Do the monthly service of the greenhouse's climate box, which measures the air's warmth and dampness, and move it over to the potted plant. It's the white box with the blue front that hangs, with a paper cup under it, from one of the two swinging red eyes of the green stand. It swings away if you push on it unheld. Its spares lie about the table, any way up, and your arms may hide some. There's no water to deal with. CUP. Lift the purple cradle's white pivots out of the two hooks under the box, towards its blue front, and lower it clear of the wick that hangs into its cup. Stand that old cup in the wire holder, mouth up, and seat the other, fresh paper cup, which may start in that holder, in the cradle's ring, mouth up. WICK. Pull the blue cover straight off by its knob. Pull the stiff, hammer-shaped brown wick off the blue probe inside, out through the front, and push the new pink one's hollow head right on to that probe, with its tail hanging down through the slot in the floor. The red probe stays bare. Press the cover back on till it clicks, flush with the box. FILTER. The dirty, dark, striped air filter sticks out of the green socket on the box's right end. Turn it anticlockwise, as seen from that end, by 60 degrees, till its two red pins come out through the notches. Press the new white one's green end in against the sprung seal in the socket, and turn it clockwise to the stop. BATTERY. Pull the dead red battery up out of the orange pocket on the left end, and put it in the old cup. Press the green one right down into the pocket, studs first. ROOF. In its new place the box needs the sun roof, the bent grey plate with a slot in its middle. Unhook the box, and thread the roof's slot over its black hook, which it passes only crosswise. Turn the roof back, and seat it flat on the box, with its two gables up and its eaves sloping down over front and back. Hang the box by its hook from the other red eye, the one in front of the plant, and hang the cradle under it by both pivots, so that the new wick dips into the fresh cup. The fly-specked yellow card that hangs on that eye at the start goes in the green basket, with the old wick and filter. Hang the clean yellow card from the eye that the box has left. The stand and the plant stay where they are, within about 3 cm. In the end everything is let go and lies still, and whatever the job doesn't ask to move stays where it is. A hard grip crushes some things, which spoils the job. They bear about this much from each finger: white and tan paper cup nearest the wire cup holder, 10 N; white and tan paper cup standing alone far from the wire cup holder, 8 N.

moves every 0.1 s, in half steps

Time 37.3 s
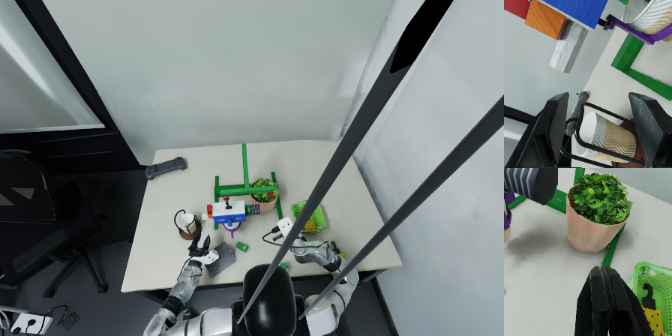C552 R523715348466542584584473547000e574709296 L453723339515505599550586489050e430707255

R446482479515488502500 L487480515507510520500
R442478477518486502500 L486478518509514522500
R425470471521482502500 L486474521511516525500
R449480479514488501500 L487480515509510519500
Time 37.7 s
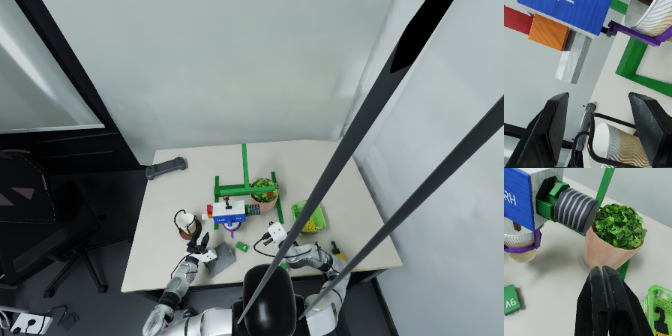C552 R513709345459532585580469551000e568710300 L453721341523502597540591488050e430705257

R449482479514488501500 L487482515509510519500
R442480477518486502500 L486478518509512522500
R425470471522482504500 L483476520510516526500
R450482480515488502500 L484482515507510520500
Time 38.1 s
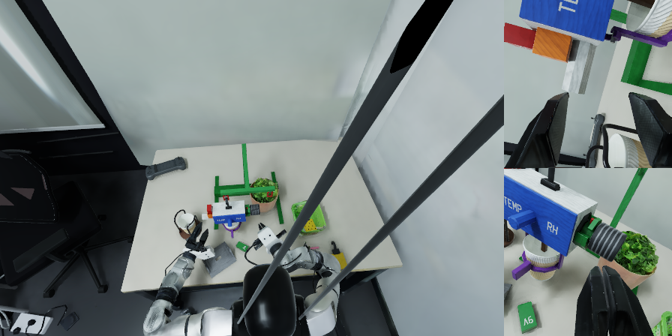C552 R502704341451522584577465554000e561711304 L453719343532501595530595489050e429705260

R450482480515488502500 L482482513507510520500
R442478477518488502500 L484478515509512522500
R428470474522484504500 L484476518510514523500
R447482480517488501500 L482482513508508517500
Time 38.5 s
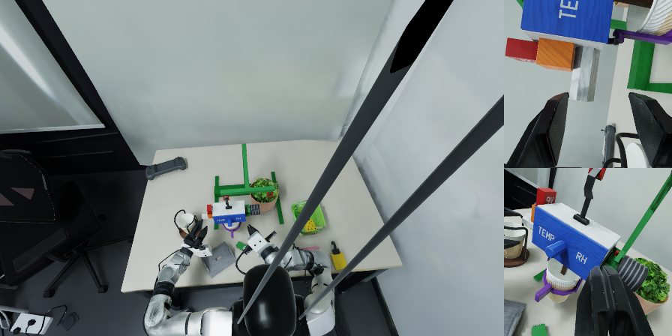C552 R492699337444511582573460555000e554711307 L453718345541501591518598490050e429704264

R460488488513492499500 L481484512506506516500
R461488487511492501500 L484482512506506513500
R461488487511492501500 L482480513506504513500
R467490487508494500500 L482484510505502509500
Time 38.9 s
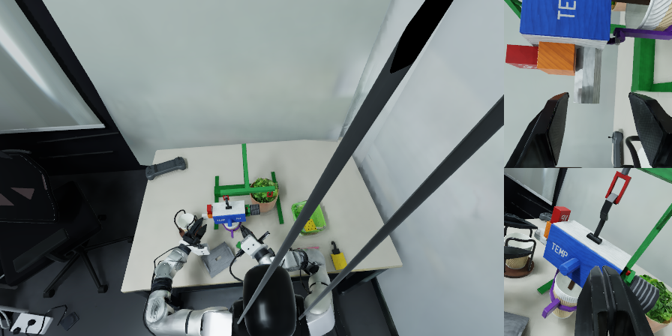C552 R486696335440505580571456555000e550710308 L453718346546503589511599491050e430704267

R472492490507494502500 L483484508505502509500
R479494492506496500500 L483482508507500507500
R479496492506496500500 L483482508505500506500
R481496493504496502500 L484480509507498505500
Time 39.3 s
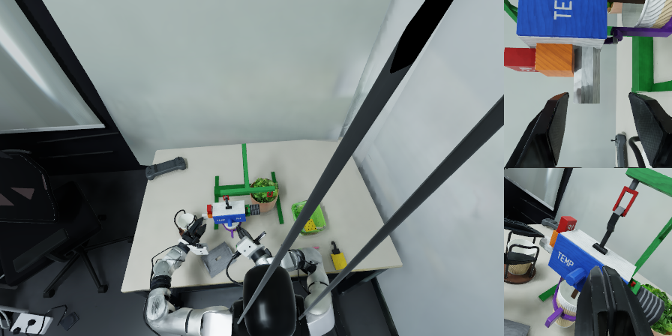C552 R483695334439502579569454555000e547709309 L453718346549504587507599492050e430704269

R481496493504496502500 L484480509507500505500
R482494492504496502500 L484482509507500505500
R485496492 L483482508506498503500
R490500495 L483484505504496502500
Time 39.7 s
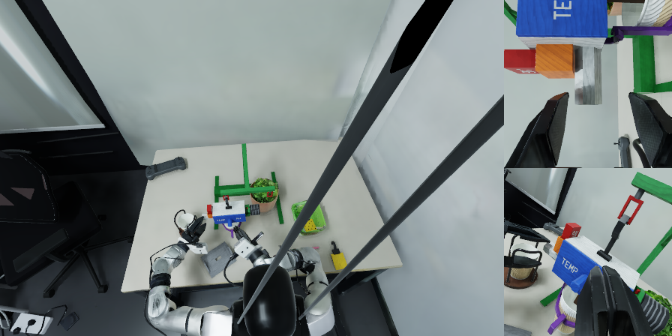C552 R481694333437500578569453555000e546709309 L453718347551504586505600492050e430704270

R494500497 L484482506504494502500
R494500497 L484480506506494500500
R494500497 L486482505506494500500
R494502497 L489486502
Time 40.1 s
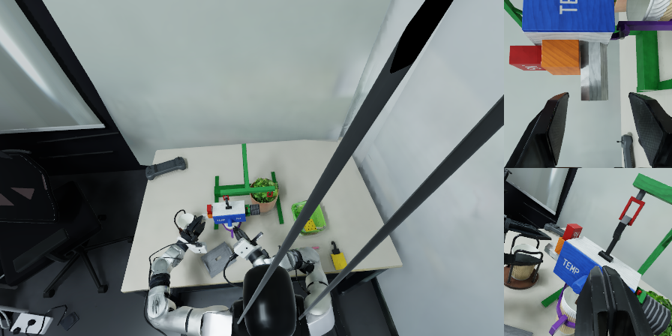C552 R480694333437500578569453555000e545709309 L452716347550503587504600494050e430704270

L493492501
L497496500
L499498501
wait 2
L509500513
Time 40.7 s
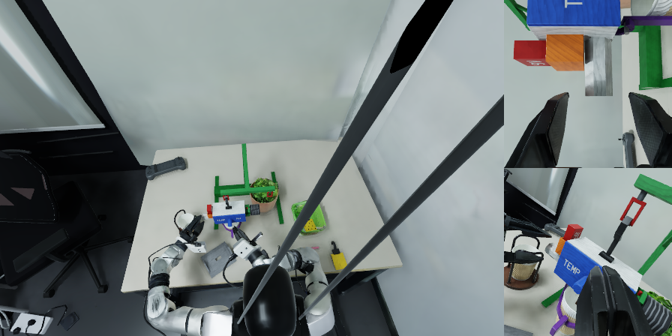C552 R480694333437499578569453555000e545709309 L451715348549502587505600495050e430704270

L516500523503500500500
L520504528504498499500
L517512522
L513510518
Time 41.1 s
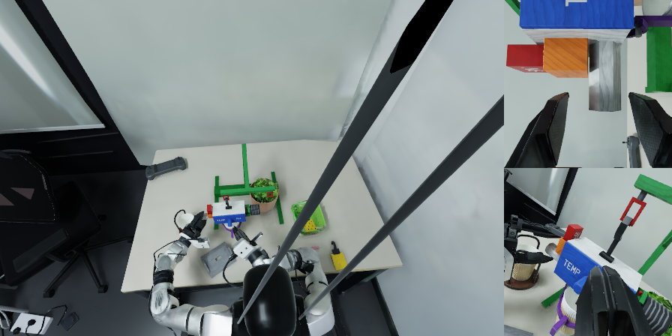C552 R480694333437499578569453555000e545709309 L454714352548499588506600498050e431706273

L515506516
L512508516
L513510515
L512510516
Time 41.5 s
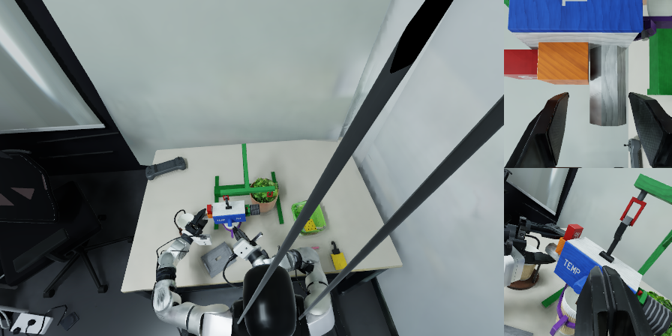C552 R480694333437499578569453555000e545709309 L455714354547499588506600498050e432707275

L512508513
L510508508
L508508503
L507506502499502501460
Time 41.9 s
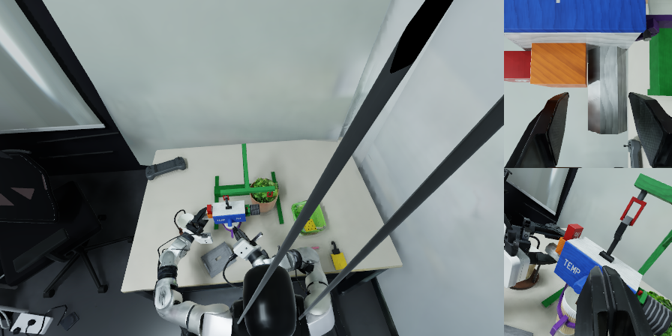C552 R480694333437499578569453555000e545709309 L456715356547499588506600498043e433707276

L507506502499502501460
L507506502499502501464
L508504500499502501477
L506504500499502501477
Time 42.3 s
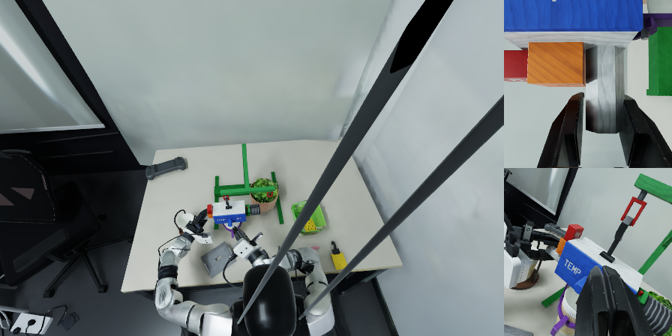C552 R480694333437499578569453555000e545709309 L456715356547500588506600497024e433707277

L506502500500502500477
L504502499
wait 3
L499494499
L497484497
